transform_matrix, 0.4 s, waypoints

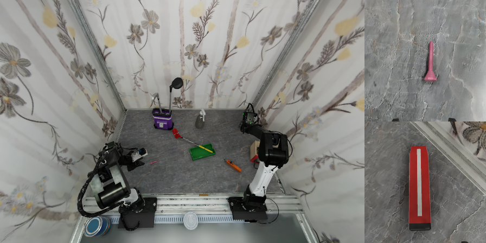R 493 -433 80, 54 -45 -71, -63 -78 2, 51. L 230 316 77, 26 -56 -79, -92 -38 -3, 36. Camera -112 73 897, 63 -2 -78, -1 -100 1
right matrix: 0.562 -0.627 0.540 0.493 -0.438 -0.779 -0.448 -0.433 0.701 0.016 -0.713 0.080; gripper: 0.051
left matrix: 0.282 -0.924 0.260 0.230 -0.736 -0.382 -0.559 0.316 0.615 -0.034 -0.788 0.077; gripper: 0.036

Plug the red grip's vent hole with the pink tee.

right matrix: 0.554 -0.624 0.551 0.498 -0.441 -0.782 -0.441 -0.431 0.706 0.002 -0.708 0.071; gripper: 0.052
left matrix: 0.295 -0.923 0.247 0.227 -0.714 -0.385 -0.586 0.312 0.635 -0.004 -0.772 0.078
